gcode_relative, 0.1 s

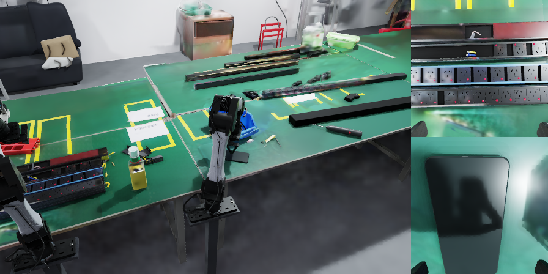R 300 -525 63, 4 -3 -100, 86 -51 5, 94. L 272 356 306, 48 1 -88, 2 -100 0, 95. Camera -720 -31 938, 76 -26 -59, -32 -95 1

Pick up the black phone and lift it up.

T1 G91 G1 X0.0 Y0.0 Z0.0 A0.0 B-0.2 C0.2 S94.4
